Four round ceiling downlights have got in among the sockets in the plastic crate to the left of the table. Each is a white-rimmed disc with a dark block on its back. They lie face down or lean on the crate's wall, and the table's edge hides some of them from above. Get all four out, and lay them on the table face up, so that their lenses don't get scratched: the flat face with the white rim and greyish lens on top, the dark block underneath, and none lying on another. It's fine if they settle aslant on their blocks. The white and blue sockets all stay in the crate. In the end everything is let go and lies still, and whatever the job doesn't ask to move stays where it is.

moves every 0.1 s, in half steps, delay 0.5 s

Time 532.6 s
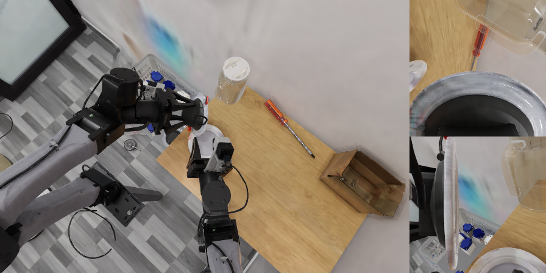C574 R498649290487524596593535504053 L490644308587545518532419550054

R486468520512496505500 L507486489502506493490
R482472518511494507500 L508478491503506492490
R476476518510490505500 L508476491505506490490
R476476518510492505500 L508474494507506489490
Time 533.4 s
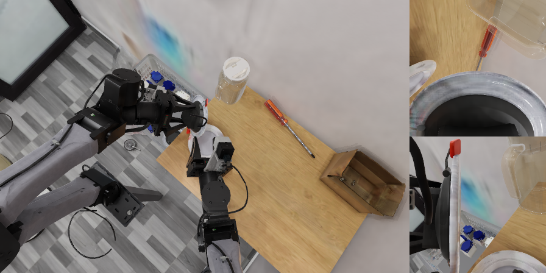C574 R498649290487524596593536504053 L490646307586548516533422554054

R482476518510494505500 L510472494508506488490
R482476518510494505500 L509472495508506488490
R482476518510494505500 L509472495508506488490
R482476518510494505500 L510472494508506488490
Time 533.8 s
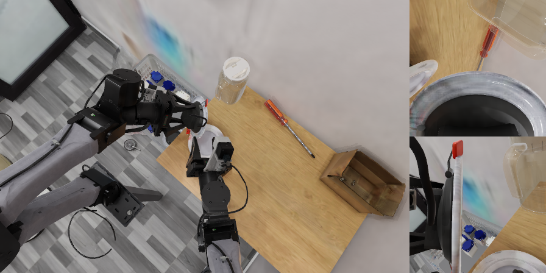C574 R498649290486524596593536504053 L490646307586549516534423554054

R482476518510494505500 L510472494508506488490
R483476514508494503500 L510472494508506488490
R488480508508496503500 L509472495508506488490
R493486504505498503500 L510472494508506488490
R497492503 L510472494508506488490
R497494503 L510472494508506488490
R497494503 L509472495508506488490
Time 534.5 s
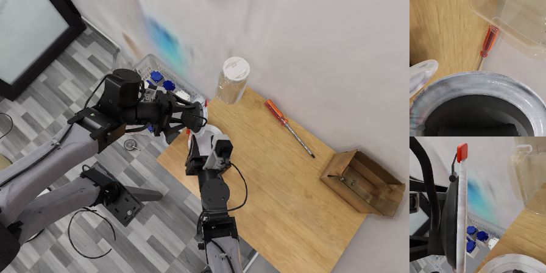C574 R496648292484522596593537507053 L490646307586549516533423554054

R498496501 L509472495508506488490
R498496501 L509472495508506488490
R498496501 L509470495508506488490
R498496501 L510472494509506489490
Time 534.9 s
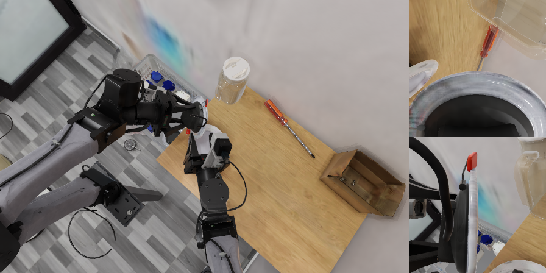C574 R496647292484520597592538508053 L490646307586549516533423554054

R498496501 L510472494509506489490
R498496501 L509472495509506489490
L509470495509506489490
L509470495509506489490
L509472495509506489490
L509472495509506489490
L509472495509506489490
L509472495509506489490
R500496503503498503470 L509472495509506489490
R501494504501496507470 L509472495509506489490
R501496504501496507461 L509474498508504491490
R505496503501498504476 L507482499505502493490
R507500502500500503491 L504488499503502495490
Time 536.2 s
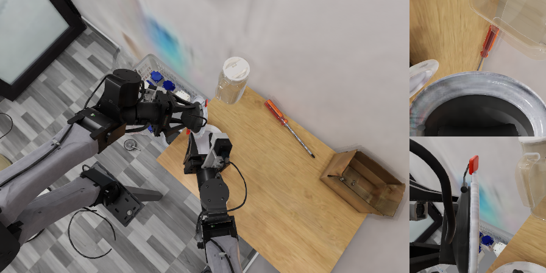C574 R496646292483520597592538508053 L490646306586549516533423554053

R510500502500500503491 L504488499503502495490
R510500502500500503491 L504488499503502495490
R508500501 L504488499503502495490
R507500502 L504488499503502495490
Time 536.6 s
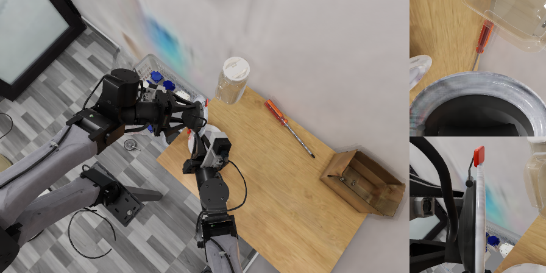C574 R494645293480519596591540511010 L490644306587546516532421552053

R510500502 L504488499505502496534
R510500502 L504488499505502496534
R510498502 L504488499505502496529
R510496502 L503494500
R511494501
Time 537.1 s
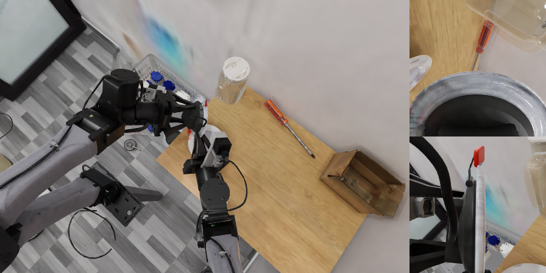C574 R494645293480519596591540512010 L490644306587546516532421552053

R513494502
R513494502
R524492503502502490491 L485494497
R538490504504502480491 L472488495
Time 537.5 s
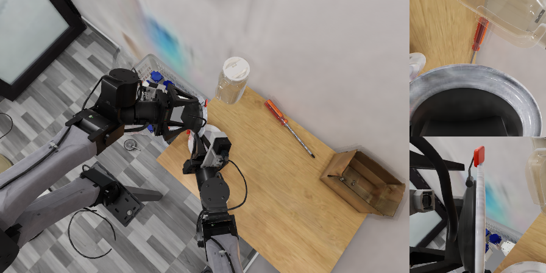C574 R494646293479519596590541512010 L491643306589543516531419550086

R552490506507500465491 L445482494497500503500
R558490506507498452491 L425482493495500507500
R554490504507494444491 L434510506488498513500
R548490501506492439491 L455536518484498519500
R544490499508490438491 L478564527480498522500
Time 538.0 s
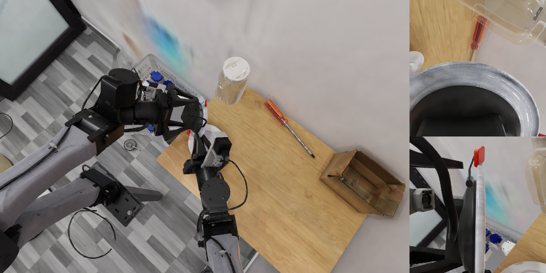C574 R495646293479519596591541512010 L490642306589542516530419550086

R544488499509488437491 L486580536477496525500
R546484498511488436491 L488580547478492527494
R547482500510488434491 L487574559484488527494
R544484499508488435491 L486574564488486529495
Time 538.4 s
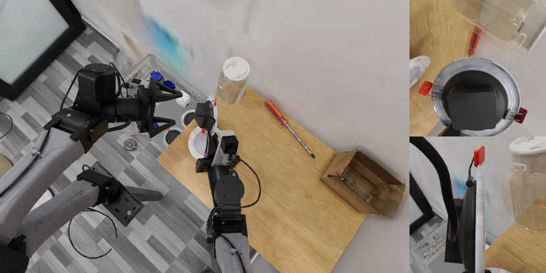C574 R504647294483521596597519513010 L480640309587544520529419552086

R544484499508488435491 L486578567489484530500
R544484496508488435491 L486578567492484531500
R544486496508488435491 L489580567493484532500
R546486498506488437491 L489582564493484532500
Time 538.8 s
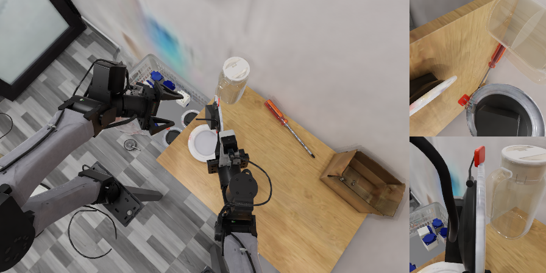C574 R511648294484524596598491518010 L480653313582555513536432563081

R546486498506486437491 L492586562492484533500
R546488498506486437491 L495588556492484533500
R544492496505486438491 L494590555492484533500
R544496496504486436491 L493594551490484535500
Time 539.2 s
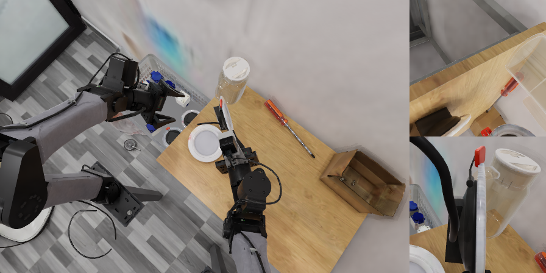C574 R518649294487526596590464522010 L479666321574566512540442570080

R544500496502486438491 L490596550491486536500
R544506496501486439491 L492598546491486536500
R543512498499486438491 L491598542491486536500
R540524498498486439491 L490600537490486537495
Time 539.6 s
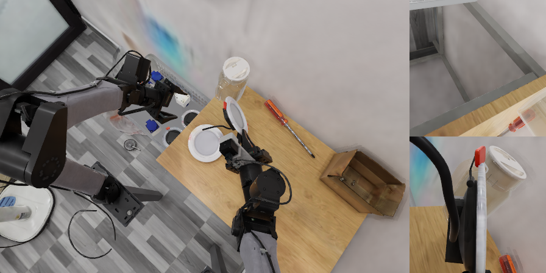C574 R525647295489525596575439525010 L479678327565576511544451575080

R536530496498486439491 L489602536491486539495
R530544495498484439491 L486604533490486540500
R523550496499484440491 L485606529490486540500
R516562497502484438491 L482608526488486542500
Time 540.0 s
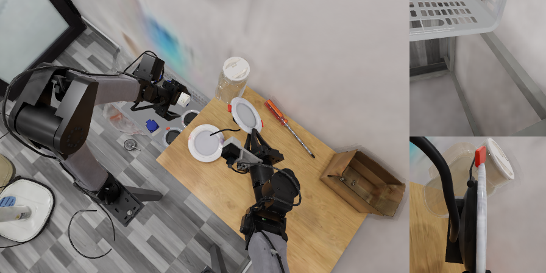C574 R531646295491525596556421526010 L480690333555583510546459579080

R510568497505484438491 L480610520488486542500
R506562495507490452491 L476612515487486543500
R504554489505494469491 L472614508484486546500
R505536490506498482491 L470614505482486547500
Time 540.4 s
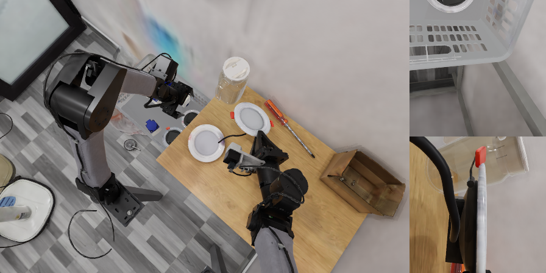C574 R536654295492530595527409531010 L483705339542590509548469582075

R508522491507500489491 L466614497481486548500
R507518489503500492491 L461616491479486549500
R505518488503500495491 L456618485477486551500
R503514485502500496532 L452618481476488549500
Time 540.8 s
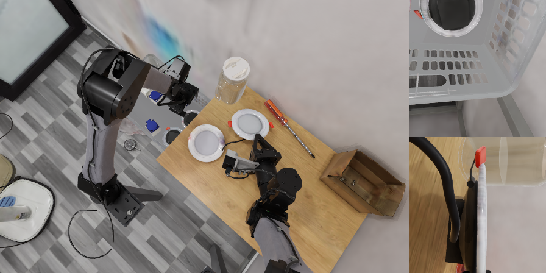C574 R537665295492532594505406533010 L486719345532594509548476584075

R503514485500500497532 L448618473476490546500
R501514483496500498522 L443616464480492541500
R500518482 L441618456480494535500
R501520470493500501500 L440588451480496532500
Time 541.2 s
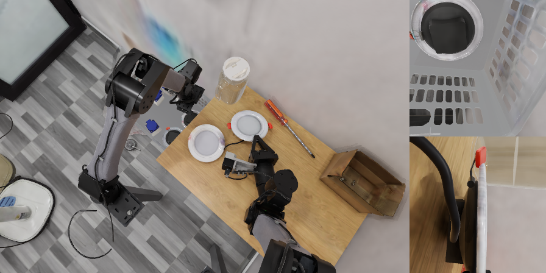C574 R537667296492530595501405530010 L489732351521597509546482587075

R502520459493500501500 L444560456483496530500
R503518442494500500500 L448534460486496527500
R505506432 L454524468490498525500
R506478437 L455524465488498523500
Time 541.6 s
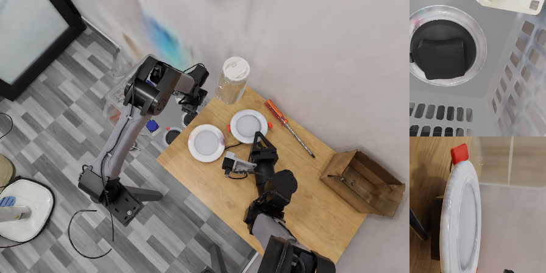C574 R537666297493527596500404527040 L490746354512599506545489589075

R504448446 L455524465488498523500
R501428465 L455524465488498523500
R497442471 L455524465488498523500
R495470473487500503500 L455524465488498523500
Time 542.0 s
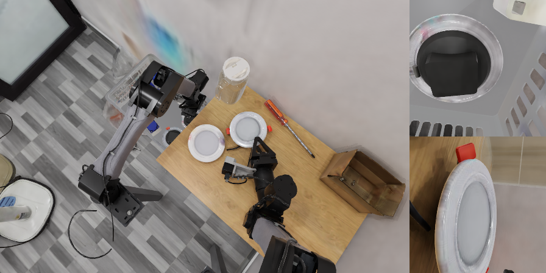C574 R537670292493530595501405530040 L488753352509600504544493590075

R496502474483500504500 L456524467488498523500
R499508477483500504500 L457522465487500522500
R501506483485500505500 L464520467487500519500
R503494485488500502500 L470518471489500515500
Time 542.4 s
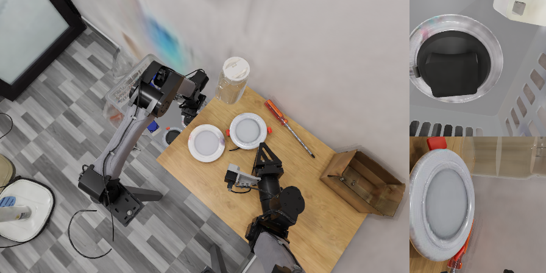C574 R539659287494524597498403524041 L488753352509600504544492590075

R505484488493500501500 L474516472490500513500
R505482488493500501500 L474516472489500512500
R505486488493502501500 L474516472489500512500
R502486487493502501500 L474516472489500512500
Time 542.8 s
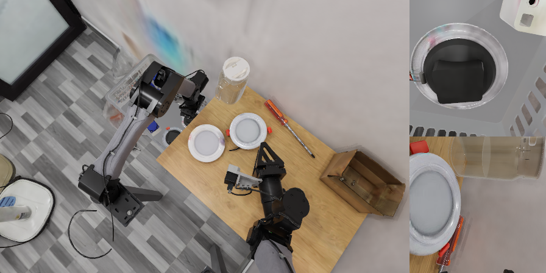C574 R538656285493527596499404527041 L486754351505600503544495590075

R502490487493502501500 L474516472489500512500
R504494489493502501500 L474516472489500512500
R505498488493502501500 L476514475491500511500
R505502488494502500500 L482508482494500508500
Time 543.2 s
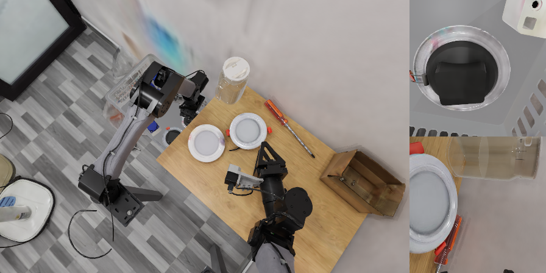C574 R538653286493527596499404527041 L486754351504600503544495590075

R504500489 L491502492497500505500
R504498489 L495498497
R504498489 L497498497
R504498489
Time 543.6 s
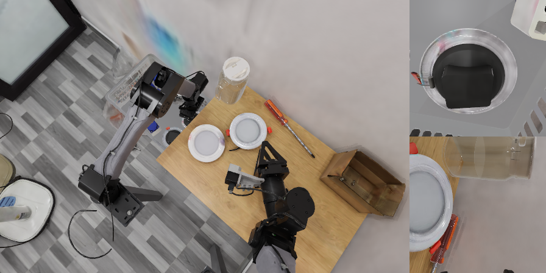C574 R538651285493528596500404528041 L484755349501600500544499590075

R505498488
R504498489
R505500490
R505506490
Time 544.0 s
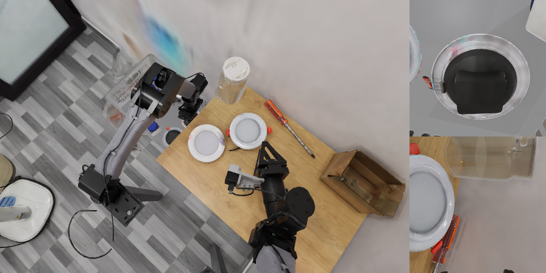C574 R538651285493528596500404528041 L483756348499600499544501590075

R505506490
R505506490
R505506490
R505506490
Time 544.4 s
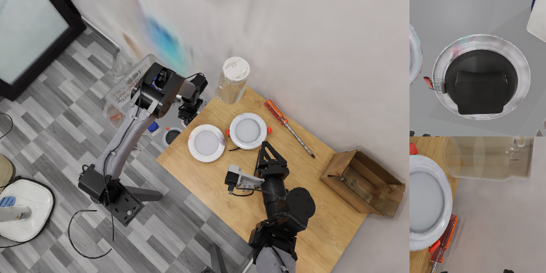C574 R538650285493528596499404528041 L482756348499600499544501590075

R505506490 L503514503
R505506490 L504528507
R505504493 L504546505
R503504495 L497554497
R502504496 L495550491
R502504496 L495534494
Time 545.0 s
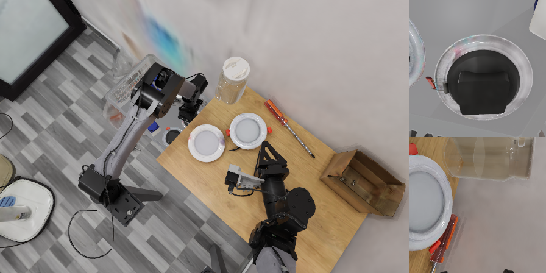C574 R538650285493528596499404528041 L482756348498600499544502590075

R502502496 L499524498
R502502496 L500520503
L500522503
R500502497 L497524497
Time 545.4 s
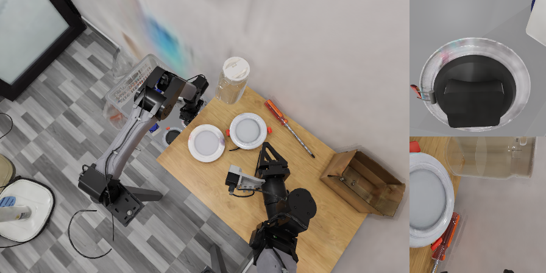C574 R538651284493529595499404529041 L483763349499600499544502590075

R500504497 L496526495
R500504497 L496524495
R500504497 L497522497
L497514497
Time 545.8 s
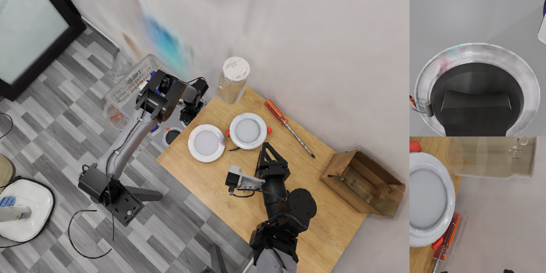C574 R538651284493529595499404529041 L483766349499600499544501590075

R500502497 L497510500
L497506500
L497504500
R500504497 L497506497
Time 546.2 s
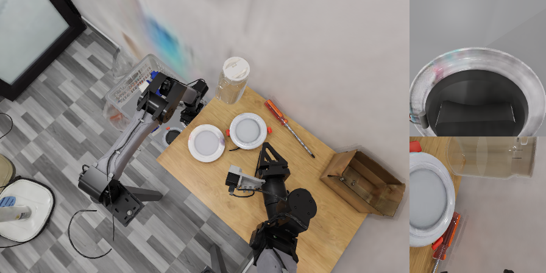C574 R538651284493529595499404529041 L483769349499600499544501590075

R500504497 L496506495
R500504497 L496506495
R500504497 L497506497
R500504497 L496506495
